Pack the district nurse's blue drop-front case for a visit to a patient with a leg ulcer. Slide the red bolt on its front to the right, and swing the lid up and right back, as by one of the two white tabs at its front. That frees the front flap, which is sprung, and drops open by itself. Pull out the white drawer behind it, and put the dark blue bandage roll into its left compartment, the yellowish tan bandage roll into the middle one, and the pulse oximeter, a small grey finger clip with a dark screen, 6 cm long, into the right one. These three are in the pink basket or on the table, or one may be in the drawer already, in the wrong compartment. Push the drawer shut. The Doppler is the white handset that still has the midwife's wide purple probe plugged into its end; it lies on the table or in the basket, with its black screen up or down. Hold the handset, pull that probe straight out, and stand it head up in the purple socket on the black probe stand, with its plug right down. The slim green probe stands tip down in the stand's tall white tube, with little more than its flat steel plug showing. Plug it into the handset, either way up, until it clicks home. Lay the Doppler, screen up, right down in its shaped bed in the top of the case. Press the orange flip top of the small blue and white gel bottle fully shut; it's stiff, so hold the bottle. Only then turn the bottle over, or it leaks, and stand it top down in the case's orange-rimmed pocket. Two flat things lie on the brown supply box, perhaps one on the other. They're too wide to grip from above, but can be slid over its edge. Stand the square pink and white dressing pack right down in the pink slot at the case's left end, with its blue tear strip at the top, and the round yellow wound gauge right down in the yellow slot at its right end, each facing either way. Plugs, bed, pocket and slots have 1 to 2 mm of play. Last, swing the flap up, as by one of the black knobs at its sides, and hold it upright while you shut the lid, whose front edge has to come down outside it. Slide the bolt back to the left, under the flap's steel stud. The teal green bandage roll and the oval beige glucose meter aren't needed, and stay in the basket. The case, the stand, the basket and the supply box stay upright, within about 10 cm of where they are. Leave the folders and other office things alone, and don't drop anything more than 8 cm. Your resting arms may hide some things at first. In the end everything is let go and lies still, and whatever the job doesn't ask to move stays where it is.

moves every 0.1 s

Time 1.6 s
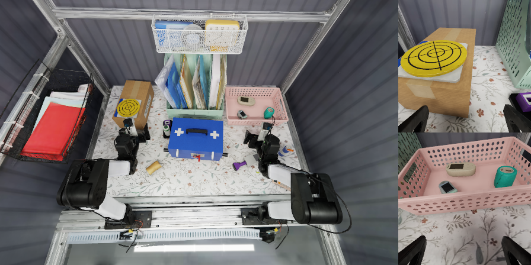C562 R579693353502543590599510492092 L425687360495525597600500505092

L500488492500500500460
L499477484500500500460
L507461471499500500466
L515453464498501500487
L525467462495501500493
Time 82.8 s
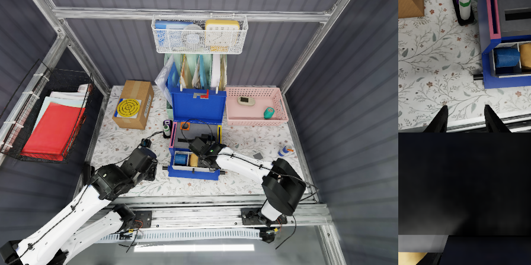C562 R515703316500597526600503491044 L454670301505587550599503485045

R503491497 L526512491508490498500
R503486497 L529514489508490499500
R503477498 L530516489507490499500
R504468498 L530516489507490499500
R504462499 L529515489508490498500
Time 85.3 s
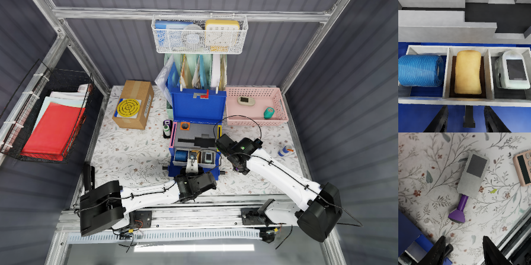C562 R554683309533591523567495425044 L497696309504570572600501494045

R530514521507517496500 L506501527
R530517521507517495500 L507500528
R529517521507516495500 L507499529
R526515520507515495500 L507498527
R524513519507513496500 L507498524
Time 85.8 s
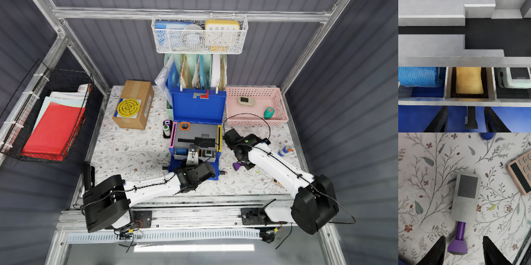C562 R565690316542589520550496413044 L498696317503570571600502493045

R521510516506512496500 L507498522
R515506512505508497500 L506499517
R509502507504505498500 L506499517
R506500503503503498500 L506499518
R505499500502502498500 L506498519
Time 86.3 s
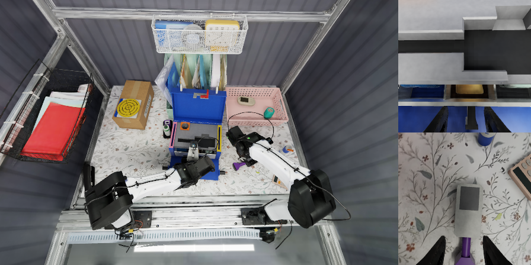C562 R568693319544588520544498410044 L498696321504570571600502493045

R505499499502502498500 L506498516
R505499499502502498500 L505498515
R505499499501502498500 L505498516
R504498499501502498500 L505498517
R503497500 L505498517
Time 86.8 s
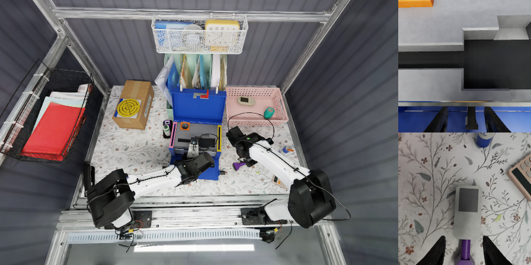C562 R569693319545587520542499409044 L498696325504570571600502492045

R503498499 L505498514
R502498499 L505498512
R501499499 L505498510
L504498509
L504498509
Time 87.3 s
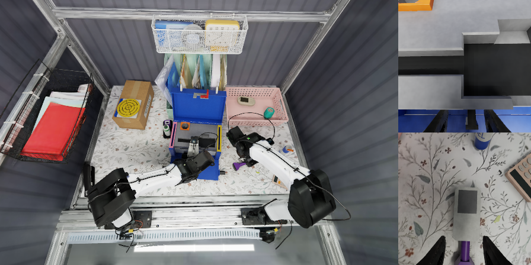C562 R570693319546586520542499409044 L498696326504570571600503492045

L504498509
L504498508
L503498506
L503497506
L502496506502499498500
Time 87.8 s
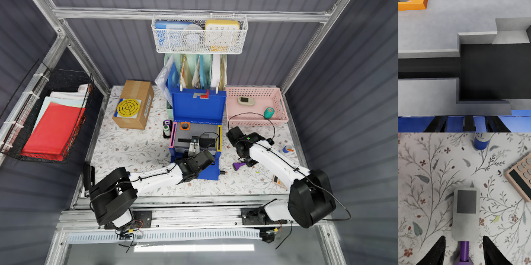C562 R570693319546586519542498409044 L499697326504571570600503491045

L502496506502499498500
L501496506502499498500
L501496505502499498500
L501496505502499498500
L501496504
L501496504
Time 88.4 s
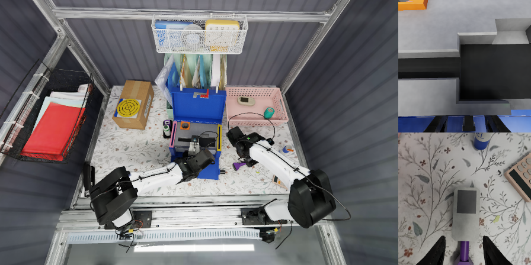C562 R570693319547586519542498409044 L499697327505571570600502491045

L501497503
L501497502
L500497501
L500497501
L500498501
L500498501
L500498501
L500498501
L500498501
L500498501
L500498501
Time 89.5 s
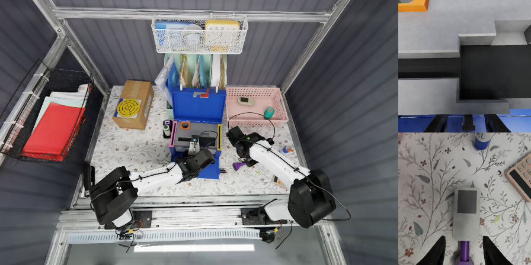C562 R570693319546586520542498409044 L499697327505570571600501492045

hold
hold
hold
R499500501500500500536 L498493490
R499500502500500500536 L498487479500499500500
R502513502500502500520 L498481470
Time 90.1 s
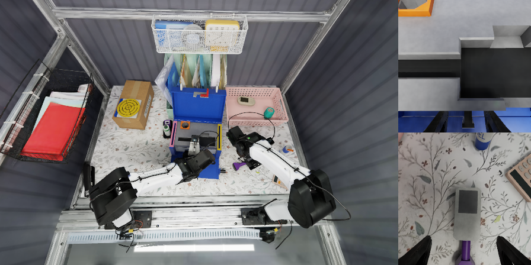C562 R570692320546586520541499409079 L500694327505568573600500494045

R505525501500504500500 L497480463499499500500
R505526500500504500500 L495492464495501503500
R506531498499504499500 L491508469492502506500
R505528499500503500500 L488518475490502509500
R506528499 L489520477489503509500
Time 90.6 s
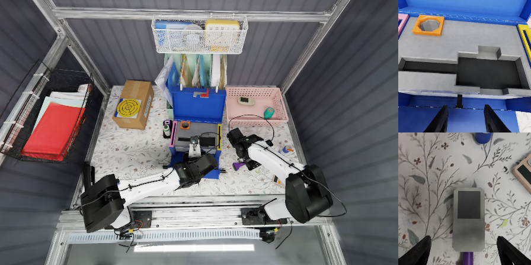C562 R571700320547586519538500408079 L501685324506562578600494497045

R505523498 L490520478489504509500
R504520498 L491520478489505509500
R503518498 L491521478489505509500
R504519496 L491520478489505509500
R505519495 L492519480490505508500
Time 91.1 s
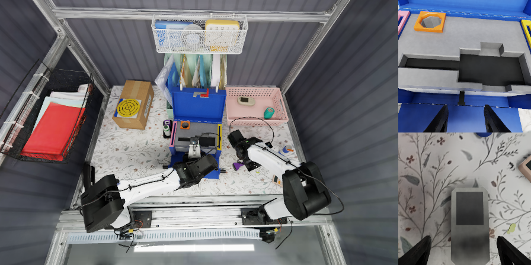C562 R572704321546586520537502407079 L501686322505564576600496497045

R505519495497500499500 L493517482491504507500
R505518495497500499500 L492514487493503506500
R504517495497500499500 L491511491495501505500
R504514494497500499500 L492507495497500504500
R503511494497499499500 L495503498
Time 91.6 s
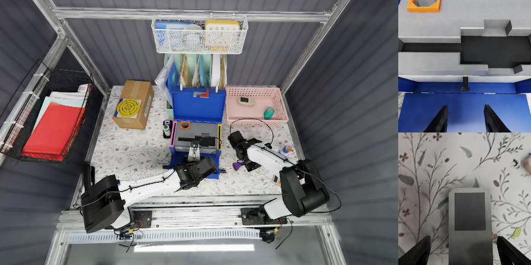C562 R573707321546586520536502407079 L499690318504570571600501494045

R503510493497499499500
R503510493497499499500
R503510492497499499500
R502508494497500499500 L501498501
R501505497 L501498501
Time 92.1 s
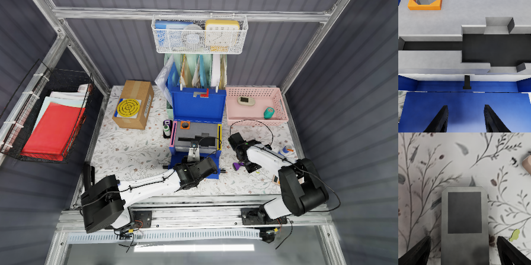C562 R573709319547586518537500407079 L499690318503570571600501494045

R500502499
hold
L501498501
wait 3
R500500500500500500460 L504491489503503500525
R500499500500500500460 L508483477506506500525
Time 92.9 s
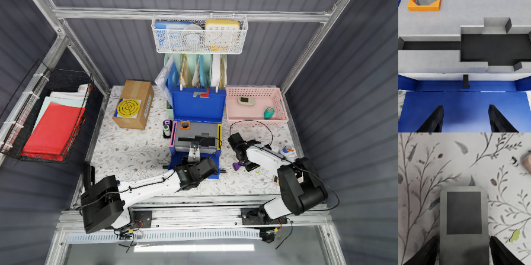C562 R573709319547586518537499407056 L500689316505569572600501492063

R500500500500500500460 L507483478505506500514
R500500500500500500460 L508482477507507502500
R500500500500500500460 L509483479509508504500
R500500500500500500460 L509485480510508505500
L516482481513511505500
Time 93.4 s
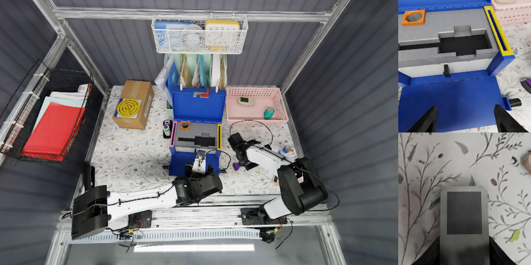C562 R573709319547586518537499407050 L507680305516561577598500480070

L518479487517512506500
R501500498 L522477493520514506500
R501500497 L524475495522515505500
R499485494 L525473499523515505500
R497470492 L526470500523515504500
